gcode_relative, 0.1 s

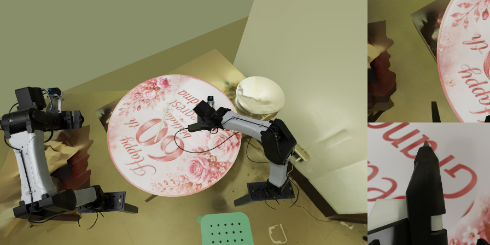R 367 -142 329, 52 -7 -85, -9 -100 2, 81. L 277 447 563, 48 1 -88, 1 -100 0, 95. Camera -111 19 1245, 45 -3 -89, -7 -100 -1

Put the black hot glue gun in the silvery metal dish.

T1 G91 G1 X-0.5 Y-0.4 Z0.1 A-0.1 B0.1 C-0.2 S80.8
